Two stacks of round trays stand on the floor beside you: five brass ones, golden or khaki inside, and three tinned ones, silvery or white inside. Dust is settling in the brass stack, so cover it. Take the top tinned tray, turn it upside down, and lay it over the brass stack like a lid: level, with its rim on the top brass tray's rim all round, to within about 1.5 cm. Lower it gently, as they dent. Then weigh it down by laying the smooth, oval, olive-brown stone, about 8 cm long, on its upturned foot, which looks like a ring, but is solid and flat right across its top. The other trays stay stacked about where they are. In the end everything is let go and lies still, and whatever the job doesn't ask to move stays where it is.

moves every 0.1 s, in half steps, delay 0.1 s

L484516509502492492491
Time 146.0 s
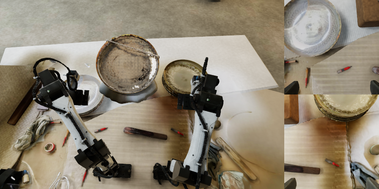C559 R560671344499587549600504495094 L428672351497587549600506496094

L469532520501484486491
L449546525503474478485
L441554529505468472490
L437554527508462470485
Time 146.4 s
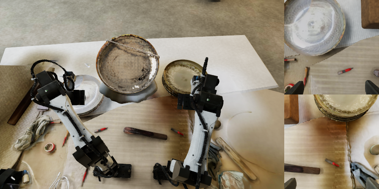C559 R560671344499587549600504495094 L422677352497588547600501504079

L435552525510460467490
L453536520511470473495
L451538520511470473490
L451542518513468471490
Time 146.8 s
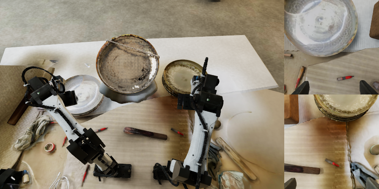C559 R560671344499587549600504495094 L412686355499588548596488524062

L461536514511472473495
L455544512511470471490
L451546512510468469490
L460536510511472473495
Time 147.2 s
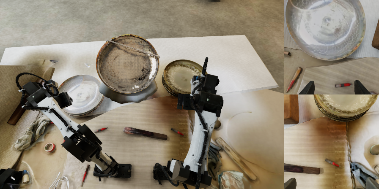C559 R560671344499587549600504495094 L405692355500587550590479537050

L454544508511470471490
L452548506510468469490
L460538508511474473495
L456548504511470471490
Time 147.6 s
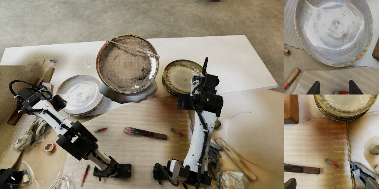C559 R560671344499587549600504495094 L397699355502586552580468550038

L454550502512468469490
L462540502511472473495
L456548498513470471490
L454552498512468469490
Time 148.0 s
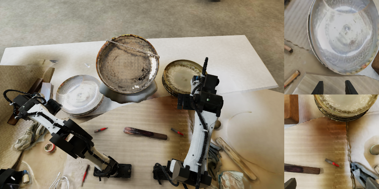C559 R560671344499587549600504495094 L388707354503584554566458562025

L464542500513474473495
L458550496512470469500
L456552496514468467500
L464542498513474473500
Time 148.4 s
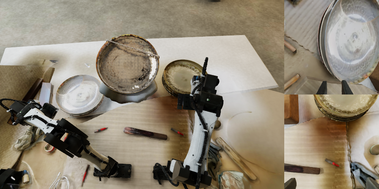C559 R560671344499587549600504495094 L382713353503582557553450569020

L460548494513470471500
L460544494515470473500
L464540496515474475500
L482544505511482475500
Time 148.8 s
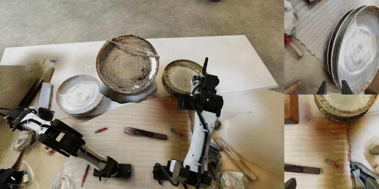C559 R560671344499587549600504495094 L375720351503580560536443574020

L503540516507492478500
L515536523505498480500
L519534523505500482500
L519528523505500484500
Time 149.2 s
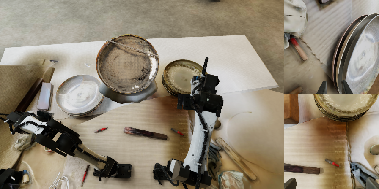C559 R560671344499587549600504495094 L372726351504579561526440576020

L519522523505502486500
L523516523505504488500
L525514523503506490500
L527512525505506490500
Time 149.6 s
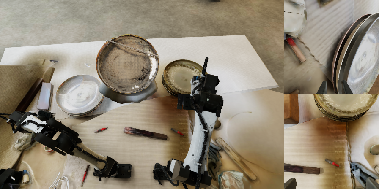C559 R560671344499587549600504495094 L373728353506579561524439576020

L529512527505506490500
L525512521503506490500
L521512515503504490500
L519512511503504490500
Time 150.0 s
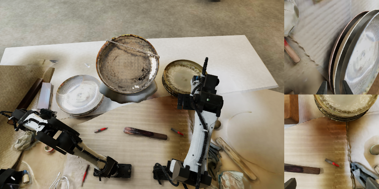C559 R560671344499587549600504495094 L375728355508579561526439575020

L516510509503504490500
L516510509504504492500
L516510509504504492500
L516508509504504492500
L516508509504504492500
L516508509504504492500
L516508509504504492500
L516508509504504492500
L514508507504502492500
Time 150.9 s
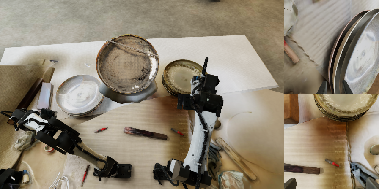C559 R560671344499587549600504495094 L375729356508578561525439575020

L512506505504502494500
L508504502
L506504500
L504502500
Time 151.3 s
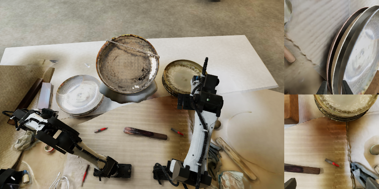C559 R560671344499587549600504495094 L376729357511577563525437574020

L504504500
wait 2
L519510517500506496500
L536518532498512494500
L540520538498512494500
L538514534498512496500
L525506523500508498500
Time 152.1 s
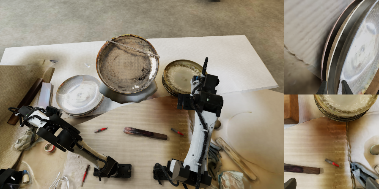C559 R560671344499587549600504495094 L382732361516578561528437573020

L517504515500506498500
L517504511
L517506513500504498500
L517508513498504498500
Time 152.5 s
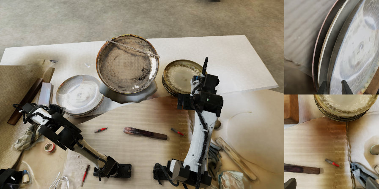C559 R560671344499587549600504495094 L385732364519578560530437572020

L517510515498506496500
L521514517498506496500
L523516517498506494500
L521512515500506494500
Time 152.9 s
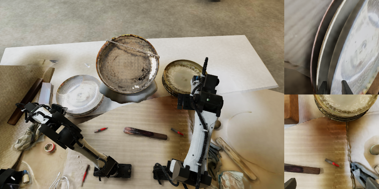C559 R560671344499587549600504495094 L387734365521578559531438572020

L519512513500506494500
L519512515500506494500
L519512513500504496500
L512504509500504498481
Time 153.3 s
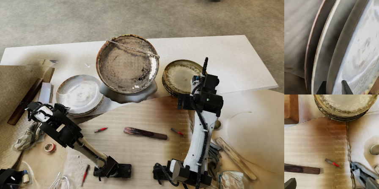C559 R560671344499587549600504495094 L389737367524578557531438572020

L506500506500502498481
L506496506502502498494
L504500504498502500495
L504500504498502500495
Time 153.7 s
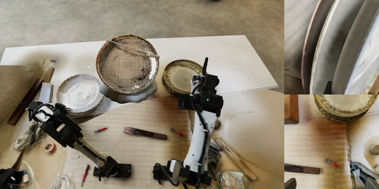C559 R560671344499587549600504495094 L390738367525578557530437572006

L504500504498502500495
L497464512506502506495
L487428523513502513495
L489412525517504513495
L489396529519504513495
L492384530523504513495
L494376532525506511495
L496380532527506511495
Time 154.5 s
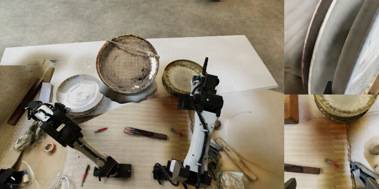C559 R560671344499587549600504495094 L389736367524579556531439573006

L498384532529506511495
L498388534531506510495
L498390534531506510495
L498390534531506510495
L498390534531506510495
L498390534531506510495
L498390534531506510495
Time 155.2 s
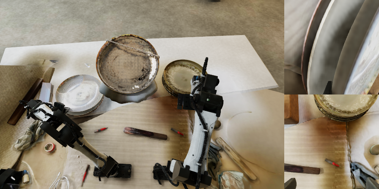C559 R560671344499587549600504495094 L389735367524581554531441574006

L498392532532506508495
L500398530532504508495
L499414524528504505495
L503432522526504501495
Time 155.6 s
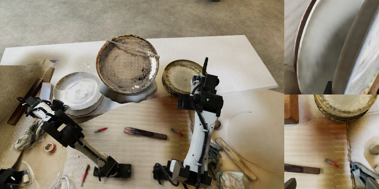C559 R560671344499587549600504495094 L388729369521580556534440573006

L505444520524504499495
L505448520524504499495
L505448520524504499495
R498502496502504506460 L501450514524504493495
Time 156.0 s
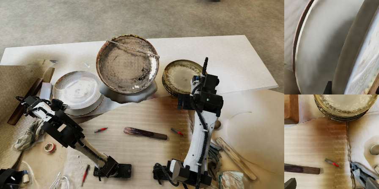C559 R560671344499587549600504495094 L388728369520580557535440572006

R496504492507508512460 L497452510523504487495
R489512487505510518470 L500430508527506481495
R485512481507514522490 L509414512529508477495
R483508481507514524495 L528412497527506475495
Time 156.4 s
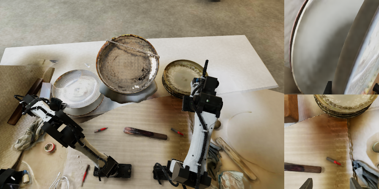C559 R559674342497588547599508492048 L388723369522579557535439571006

R481510481505514526500 L547420482521506473495
R481508485505514524500 L561430469517504473495
R481510485505512524500 L574428458509506482495
R479508485505512524500 L584426452507506490495
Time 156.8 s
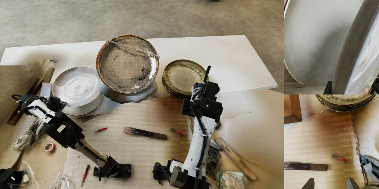C559 R558677338492588547598517486045 L392717367529577557532436570006

R481508485505514524500 L591434447504506494495
R484502491505510520500 L572454458504506494495
R484502491505510520500 L570470456502506492495
R483504489505510522500 L576480456500506492495
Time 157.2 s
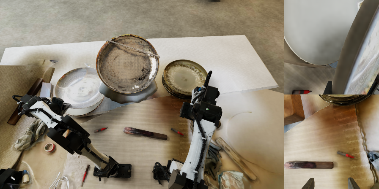C559 R556680336487588547595524480045 L402709360529578555534438571006

R479510483503512524500 L587482446498506492495
R481504489505510520500 L572478460502506494495
R481502489505510520500 L572474460504506494495
R481504489505510520500 L576478458504504494495
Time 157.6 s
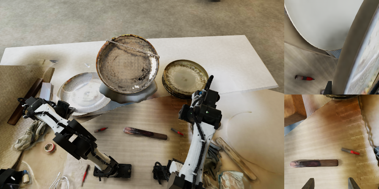C559 R554683334483587546592531475045 L411707352529582550536442574006

R481508485503512522500 L585486448500504494495
R481504489505508518500 L568488463502504494495
R482502491505510520500 L570492462502504492495
R479504489505510522500 L576498460499504490495
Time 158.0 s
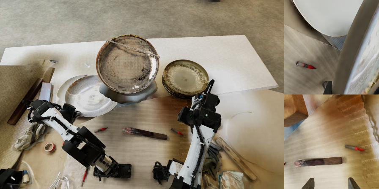C559 R553685331479586546588537471045 L420704345527584548538445574006

R479508485503512524500 L588502450496502490495
R481502489503508520500 L568500463498502490495
R480502491503508520500 L572502464499502488495
R477506489503510520500 L576510462497500486495
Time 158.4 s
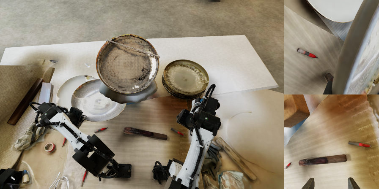C559 R551688329476585547584543466045 L430703339526586545541448575006

R477510483503512524500 L590516455495502486495
R481504487503510520500 L571512468497500488495
R479502489503510520500 L573512472499502486495
R475504487501510522500 L577520472499504486495
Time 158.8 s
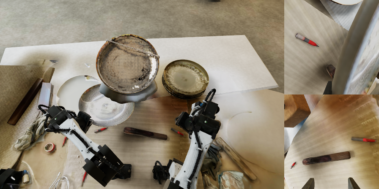C559 R550690327472584547579548462045 L440704333526587542544451575006

R473510481499512526500 L588524468499506486495
R471512473497514528500 L597520479507510486495
R464514468494514530500 L600516495515512485495
R462512466494512530500 L594514507519512483495
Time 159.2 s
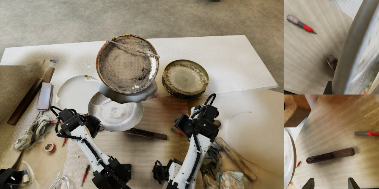C559 R547693324468582548573553457045 L453706327528587540549451572006

R462510468494512530500 L591512519525514479495
R462508470494514530500 L588506530529516477495
R462508470494512530500 L586502538531516474495
R467504474493510526500 L566496539529512477495
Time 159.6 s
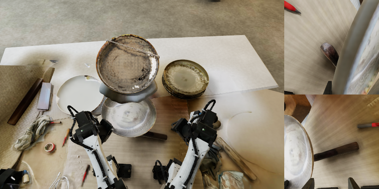C559 R545696321464580548565559452045 L468709325535584540556447564006

R471502477495508524500 L556488543529510477495
R471500479495508522500 L548484548531508476495
R473500479495508522500 L547482550531508478495
R473500479495506520500 L546480548531510478495
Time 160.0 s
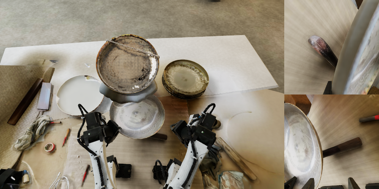C559 R543698319461578549560562449045 L477710325543580542556440557006

R475500481497506520500 L538478546529508481495
R477498483497504518500 L526478545527506483495
R479496485497504516500 L520478541525504485495
R479494487497502514500 L520480537521504487495
